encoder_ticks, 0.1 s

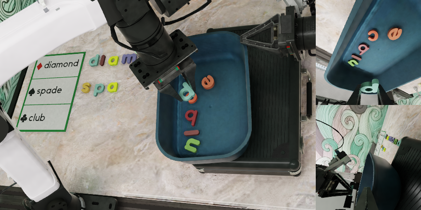R joints 15 115 42 65 -75 68, 320 -48 132, -1 100 -4, 24 -3 -97, 0. L joints -46 103 93 -81 14 -88, 200 44 167, -19 -16 -97, 67 -74 -1, 24. Camera -121 -205 779, 40 40 -83, 17 -92 -36
2218,3362,2527,2789,1193,2826,0,1528,3218,3108,1124,2206,1051,24

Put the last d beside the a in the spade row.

2218,3362,2527,2789,1193,2826,0,1610,3194,3107,1073,2206,1232,20
